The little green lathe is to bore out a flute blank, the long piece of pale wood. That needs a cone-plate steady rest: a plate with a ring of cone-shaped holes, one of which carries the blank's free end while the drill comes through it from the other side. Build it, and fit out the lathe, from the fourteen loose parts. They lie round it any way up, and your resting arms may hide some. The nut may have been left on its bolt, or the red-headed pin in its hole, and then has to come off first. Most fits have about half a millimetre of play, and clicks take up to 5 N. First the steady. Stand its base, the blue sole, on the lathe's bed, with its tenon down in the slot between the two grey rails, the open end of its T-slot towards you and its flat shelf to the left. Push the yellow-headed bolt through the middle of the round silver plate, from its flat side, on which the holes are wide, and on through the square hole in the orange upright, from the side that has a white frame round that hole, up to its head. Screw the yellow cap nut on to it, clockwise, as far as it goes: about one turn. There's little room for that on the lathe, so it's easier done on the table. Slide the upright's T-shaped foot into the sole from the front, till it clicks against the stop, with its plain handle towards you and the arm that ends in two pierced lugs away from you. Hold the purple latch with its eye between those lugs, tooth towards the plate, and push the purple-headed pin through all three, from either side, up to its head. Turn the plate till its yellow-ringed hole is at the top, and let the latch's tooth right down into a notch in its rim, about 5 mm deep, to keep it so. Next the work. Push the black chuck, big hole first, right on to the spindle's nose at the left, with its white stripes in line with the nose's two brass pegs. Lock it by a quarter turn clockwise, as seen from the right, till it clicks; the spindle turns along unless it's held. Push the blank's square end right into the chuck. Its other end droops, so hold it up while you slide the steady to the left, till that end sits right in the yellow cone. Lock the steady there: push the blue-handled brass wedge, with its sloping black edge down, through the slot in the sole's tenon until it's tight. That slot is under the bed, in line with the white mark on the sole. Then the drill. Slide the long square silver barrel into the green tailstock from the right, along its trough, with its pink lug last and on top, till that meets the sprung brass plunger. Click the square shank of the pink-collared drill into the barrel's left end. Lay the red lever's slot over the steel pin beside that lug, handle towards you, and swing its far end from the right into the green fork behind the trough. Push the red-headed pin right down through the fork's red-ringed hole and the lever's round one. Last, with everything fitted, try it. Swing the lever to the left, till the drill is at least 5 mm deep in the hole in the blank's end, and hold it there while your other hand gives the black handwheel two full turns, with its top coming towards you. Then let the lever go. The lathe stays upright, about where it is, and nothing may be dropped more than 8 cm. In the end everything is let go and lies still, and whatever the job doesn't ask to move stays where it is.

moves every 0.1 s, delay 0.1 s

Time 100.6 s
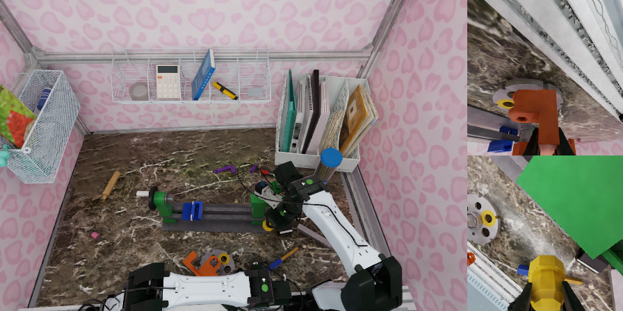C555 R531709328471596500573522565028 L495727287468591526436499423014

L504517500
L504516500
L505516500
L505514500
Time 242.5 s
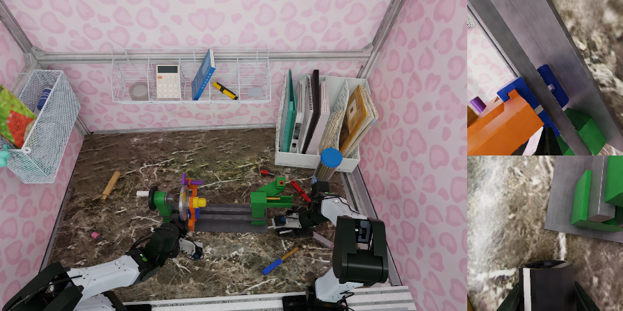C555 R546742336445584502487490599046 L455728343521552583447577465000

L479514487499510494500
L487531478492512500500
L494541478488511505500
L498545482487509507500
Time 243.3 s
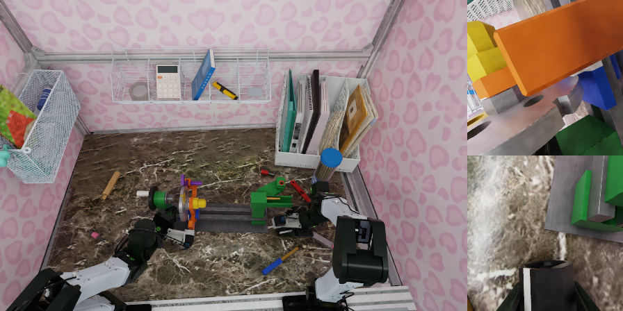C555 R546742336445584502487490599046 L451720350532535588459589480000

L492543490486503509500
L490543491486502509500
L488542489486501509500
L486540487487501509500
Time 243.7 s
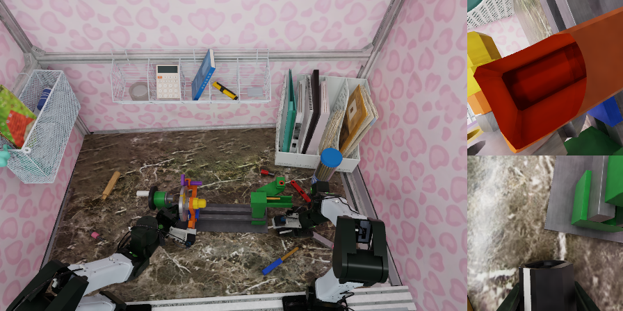C555 R546742336445584502487490599046 L454721351535535587458589481000

L484539486487500509500
L483539486487499510500
L483539486487499510500
L483539486487499510500
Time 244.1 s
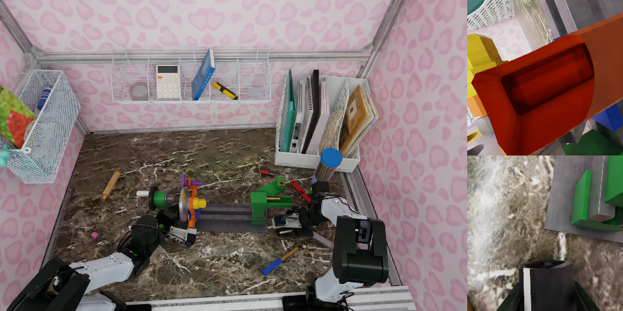C555 R546742336445584502487490599046 L454721352536535586458589481000

L483539486487499509500
L483539486487498509500
L483539486487498509500
L483539486487498509500
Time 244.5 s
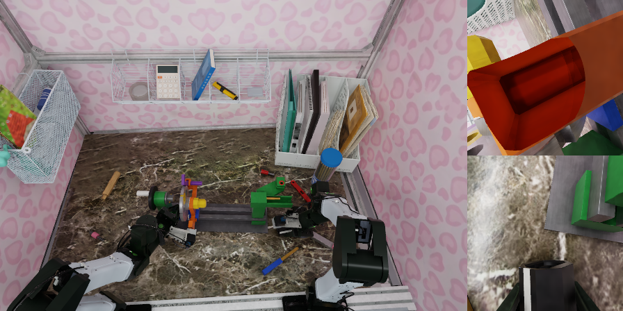C555 R546742336445584502487490599046 L454721352537536586458589481000

L483538486488497509500
L484535487488497509500
L484533487489497508500
L485531488489497508500
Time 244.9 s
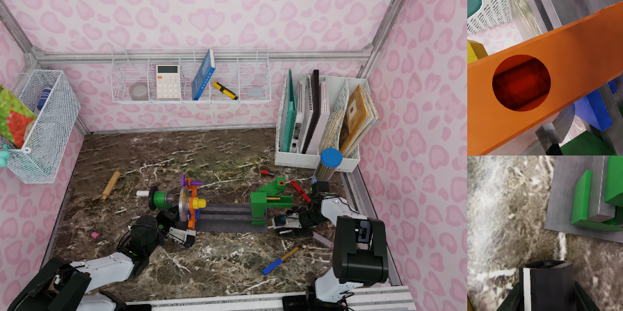C555 R546742336445584502487490599046 L454723351537538585456588480000

L486529489490497507500
L490522492492498506500
L494515494495498504500
L497508496497499502500
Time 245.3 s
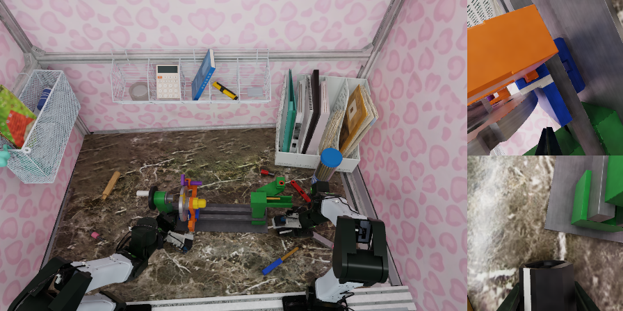C555 R546742336445584502487490599046 L450729349533545583453584473000

L499504498
hold
hold
hold
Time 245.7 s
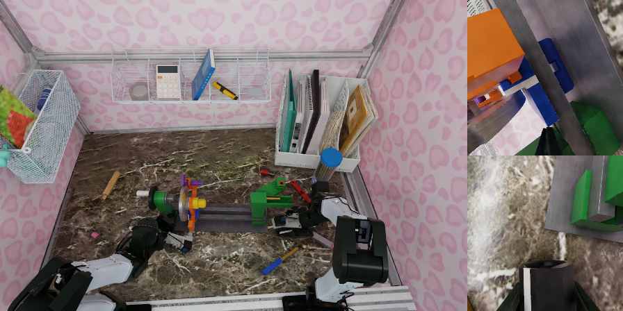C555 R546742336445584502487490599046 L450731348532547582451583471000

L503500500
L504501500
L506501500
L507499500
L508499500
L509500500500501499500
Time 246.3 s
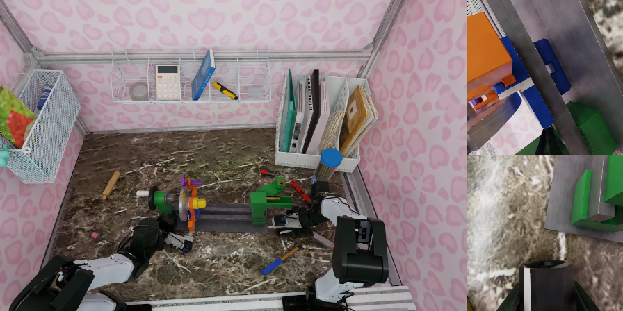C555 R547742336445584502487490599046 L450732348531548582451582471000

L513500499
L516500499
L520500498
L523500497498503497500
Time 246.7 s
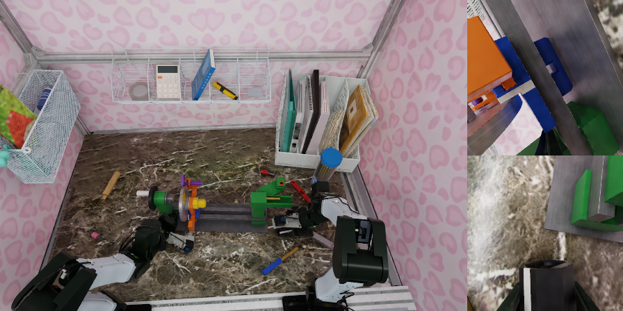C555 R547742336445584502487490599046 L450732349528547584450582470000

L525500496498504497500
L526500495498506496500
L526500495497507496500
L529499494497508495500
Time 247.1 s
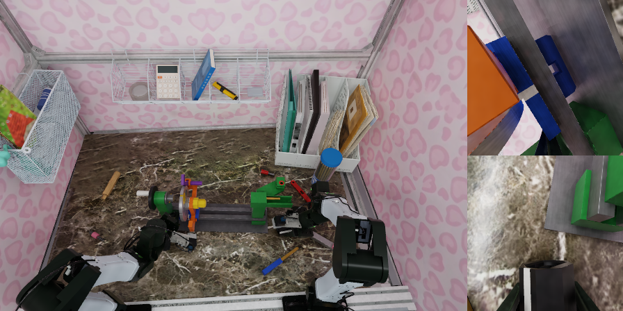C555 R547742336445584502487490599046 L450732349522547586450581469000

L531499493497509495500
L533499493497510495500
L532499492497511494500
L532499492497512493500
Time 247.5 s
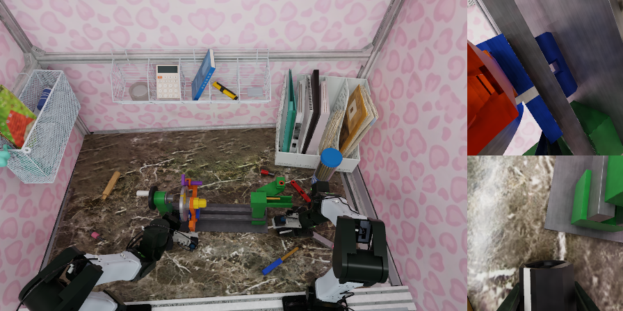C555 R547742336445584502487490599046 L450732350518547587450580467000

L532499491497513493500
L532499491497513493500
L532499491496513493500
L532499491496513493500
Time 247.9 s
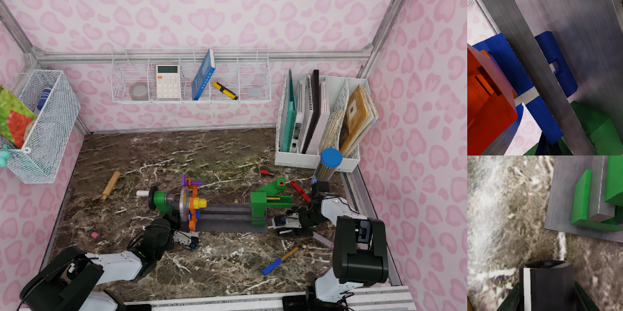C555 R547742336445584502487490599046 L450732350518546587450580467000

L531499491496513493500
L531499491497514493500
L531499491497514493500
L531499491497514493500
L531499491497514493500
L531499491497514493500
L531499491497514493500
L500500500500500500500
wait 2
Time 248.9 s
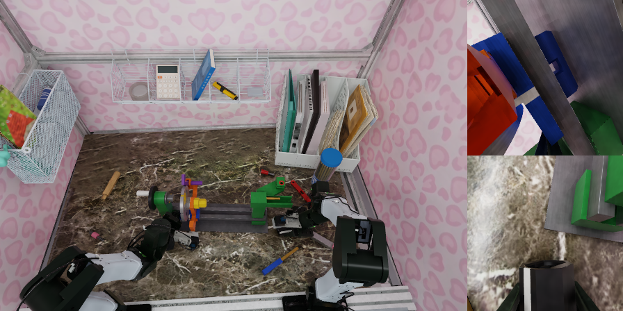C555 R547742336445584502487490599046 L450732350517547587450580467000

L504500499
L504500497499505498500
L504499496498507497500
L504499495498510496500
L504498493497512495500
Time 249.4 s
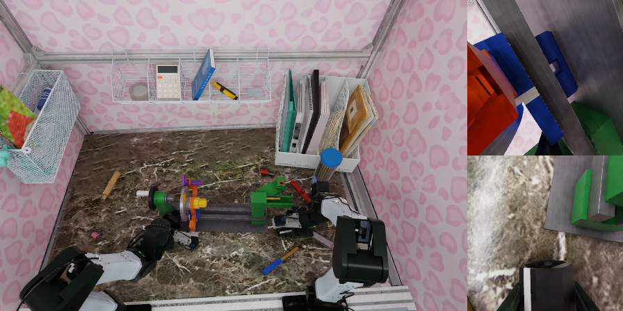C555 R547742336445584502487490599046 L451732350519547586451580467000

L504497492497513495500
L504497491498513495500
L507496492499511496500
L510496493500510497500
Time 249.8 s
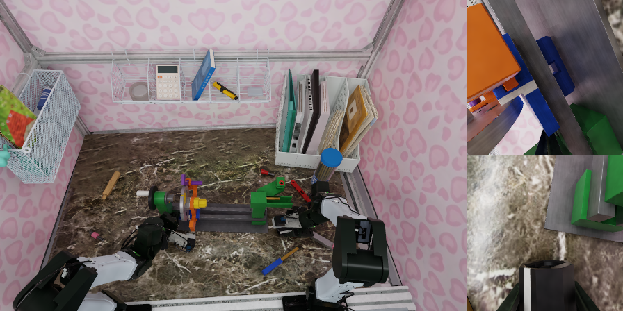C555 R547742336445584502487490599046 L450732349528549583451582468000

L512495494500509497500
L513495494500508497500
L515494494501509496500
L517493494501509496500
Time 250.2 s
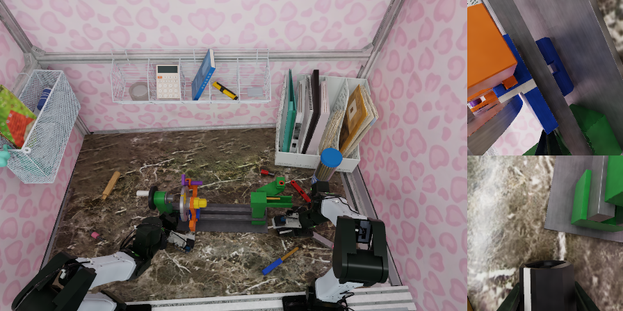C555 R547742336445584502487490599046 L451732349529549582451582469000

L518493494501509496500
L518493494501509496500
L518493495501509496500
L519493495501509496500
L520493494501509496500
L521493495501509496500
L519493495501508495500
L519493496501508495500
L519493496500508495500
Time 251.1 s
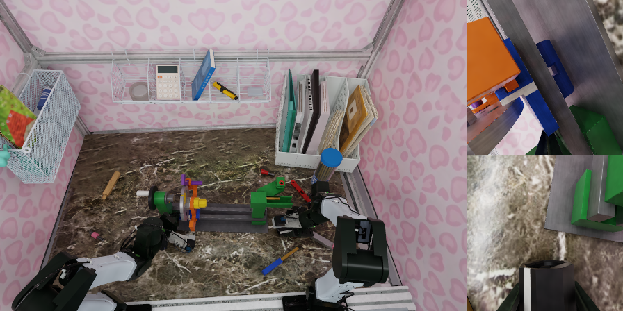C555 R547742336445584502487490599046 L451732349529549582451581469000

L519493496500508495500
L519493495500508495500
L518493495500508495500
L518493496500508495500
L517494496500508495500
L514494497500507496500
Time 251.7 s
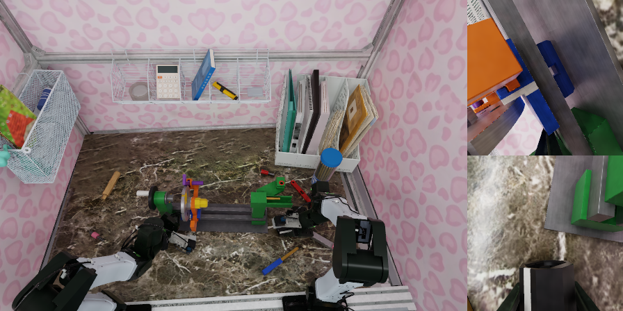C555 R547742336445584502487490599046 L452732348530548582451582470000

L510495497501506496500
L507495499501504497500
L504496499501502498500
L501496501
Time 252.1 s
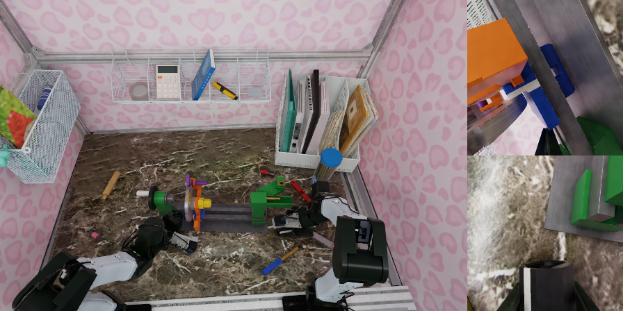C555 R547742336445584502487490599046 L455731348536548580452583472000

L500497501
L499497501
L499497501
L499498501
L499498501
L499498501
L499498501
L498498501
L498499501
L499499501
R505493499 L501498501
R510486497 L504498501
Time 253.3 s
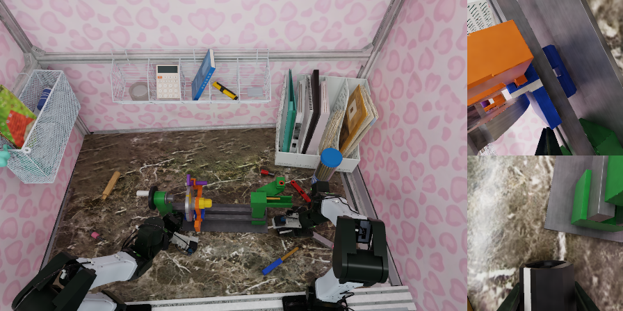C555 R547742336445584502487490599046 L456731347537548580452583473000

R513479495 L506498501
R514474495 L508498501
R512473493 L511498501
R511474490498499502490 L512498502
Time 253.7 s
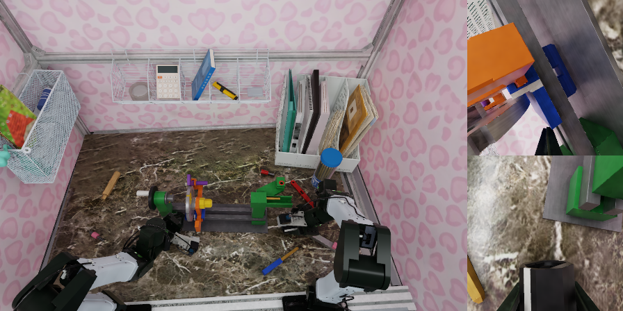C555 R551737337446584504488488599046 L457731347535547581452583472000

R506473484494504503490 L514499502
R502472480490509503490 L513500503
R498470478488513503490 L508505503499497501500
R498469478486517503490 L500509505499494503500
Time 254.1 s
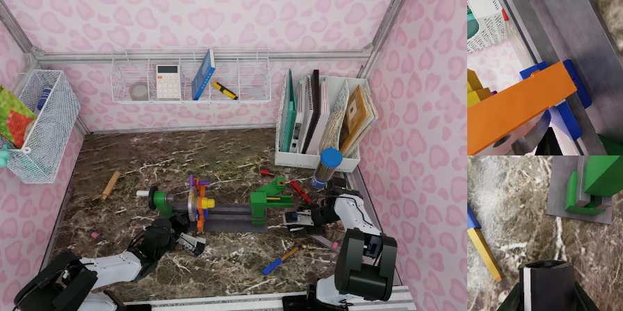C555 R554730334446584504492490599046 L464728346541545579453585477000

R498469478484519504490 L502509505499494503500
R499469478483520504490 L506507504499496503500
R498471478483519504490 L510506503499497502500
R498473479484518504490 L513505502
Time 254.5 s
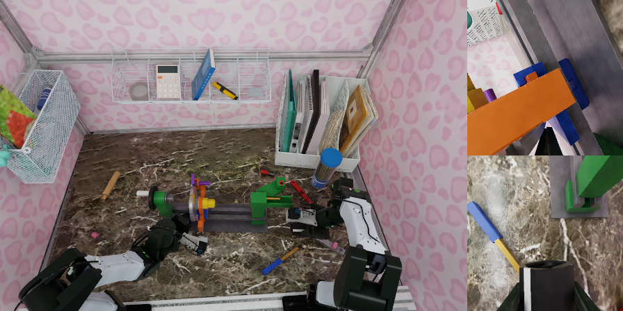C555 R555721329447584504508500600046 L464729347536545581453584474000

R497477481486515503490 L514504502
R497485487490511503490 L514504502
R497491491493507503490 L514503502
R498494495495505503490 L513503502
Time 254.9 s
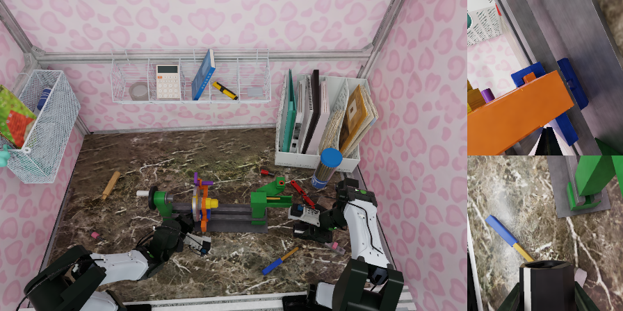C555 R555715325447584503520509598046 L466729347535546582453584473000

R498495497496503502490 L515503501
R498495497497503502490 L514502502
R498495498497502502490 L513502502
R498496499498502502490 L515502502
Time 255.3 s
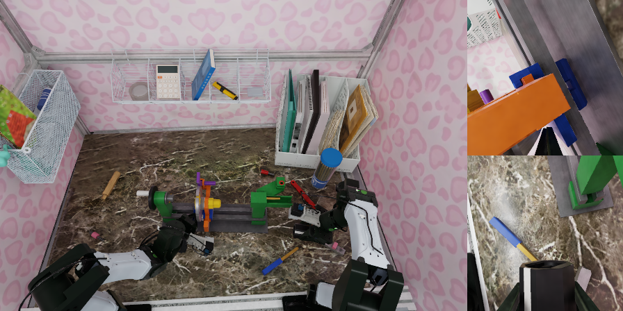C555 R555715324446584502522512597046 L469729347535546582452584473000

R499497500 L515502502
L514502502
L511502502
R498499501 L508502503
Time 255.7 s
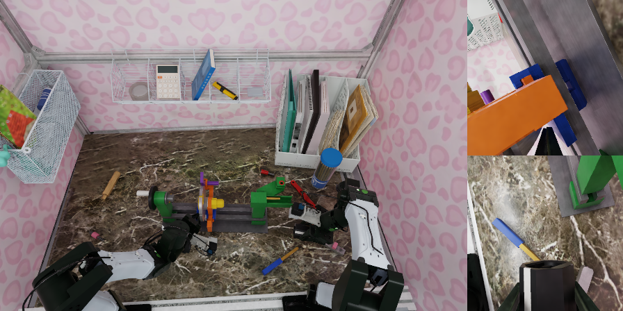C555 R555714323446584501524514596046 L471729346535546582452584473000

R498499501 L506502503
L506502503
L506502503
L505502503
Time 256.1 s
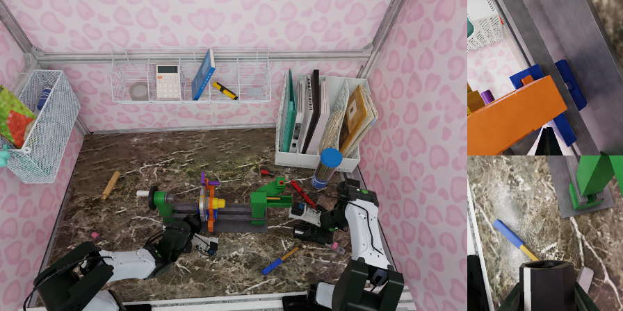C555 R555714323445584502524514596046 L472729346535546581452584473000

L504502503
L502502503
L501502503
L501502503
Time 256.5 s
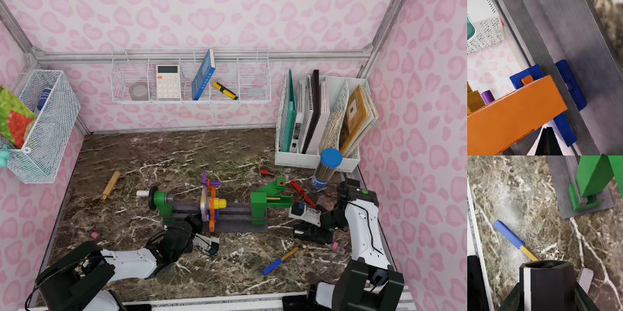C555 R555714323445583502524514596046 L473729346536546581452584474000

L501502503
L501502503
L501502503
L501502503
L501502503
L500502503
L500502503
L503501504499502500500
L505500504499504500500
L507499504499506500500
L508498504500507501500
L508497504501508501500
L509496504501508501500
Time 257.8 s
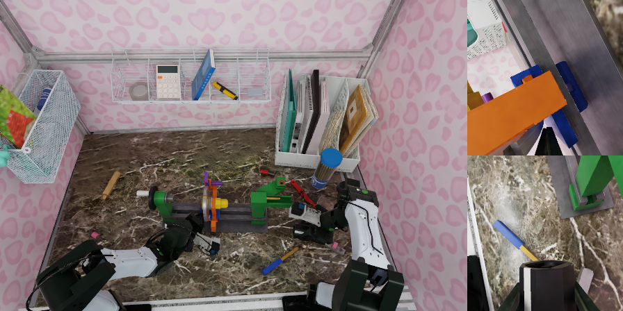C555 R555714323445583502524514596046 L475729347539547579451584474000

L510496504501508500500
L511495504501509500500
L513495503501508500500
L513495502502507500500
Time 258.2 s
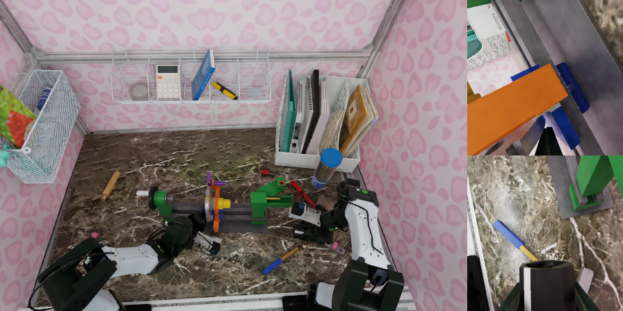C555 R555714323445583502524514596046 L478729347545548576450583477000

L513496501502506501500
L513497501502505501500
L514497500502505501500
L514498500502505501500
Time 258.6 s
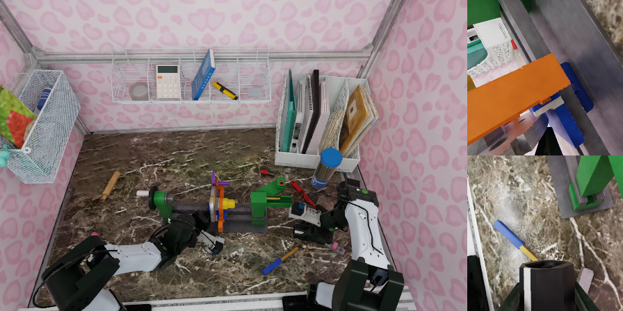C555 R555714323445583502524514596046 L482729348548547573449584479000

L513498499502504501500
L513499499502504501500
L508499500502503502500
L507500500502503502500
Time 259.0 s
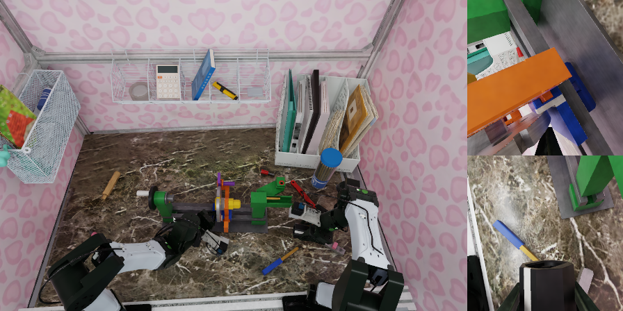C555 R555714323445583502524514596046 L487728347551547572449584481000

L507500500502503502500
L507501500502503502500
L508501500502503502500
L508501500501503502500
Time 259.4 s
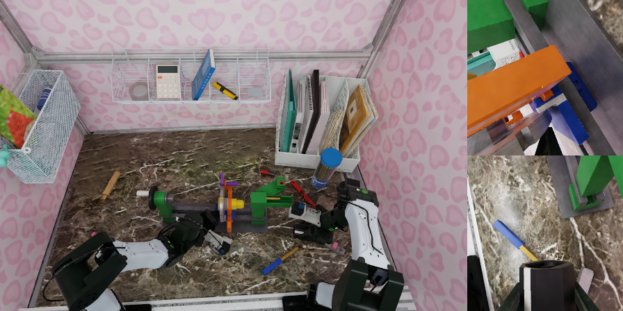C555 R555714323445583502524514596046 L489728347553546571449584483000

L507501500501503502500
L505501500501503502500
L501502500501502502500
L499502500
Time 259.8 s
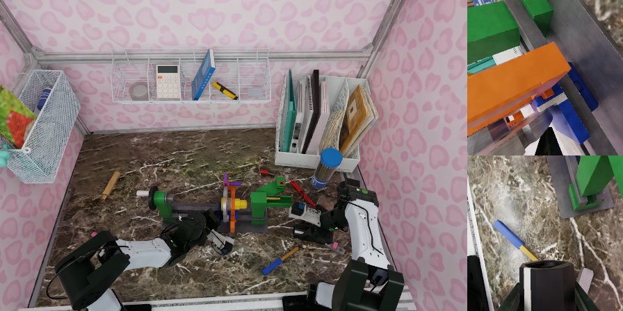C555 R555714323445583502524514596046 L492728347554546570449584484000

L499502500
L499502500
L499502500
L499502500
L499502500
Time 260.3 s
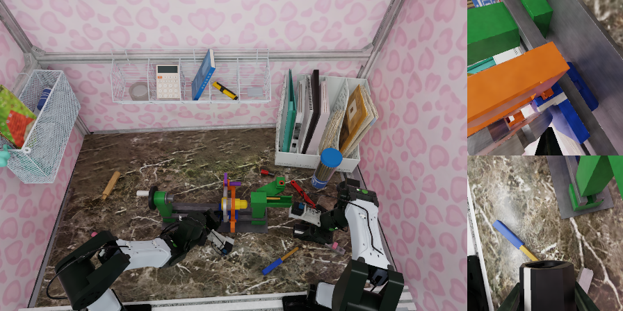C555 R555714324445583502524514596046 L492728347555546570448584485000

L499502500
L499502500
L499502500
L499502500
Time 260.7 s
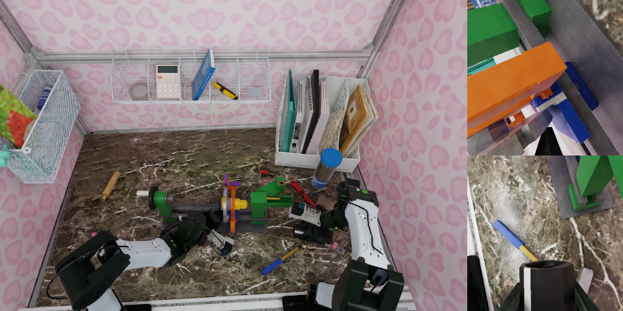C555 R555714324445583502524514596046 L492728347555546570447584486000

L499502499
L487496492
L476490484
L470488480
L465478490498493497500
L464474502495487495500
L465482507493485496500
